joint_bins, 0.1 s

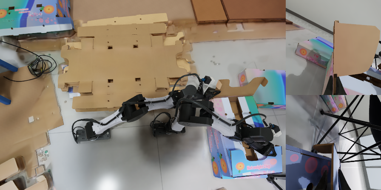R joints -108 88 53 16 14 -60, -186 -663 223, -52 -80 -31, -51 -1 86, 16. L joints -76 149 120 34 11 -28, 144 -486 219, 5 -99 9, -89 0 45, 3. Camera -151 -29 1017, 36 -6 -93, -8 -100 3

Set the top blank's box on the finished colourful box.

128 128 128 128 128 128 46 128 128 128 128 128 128 0
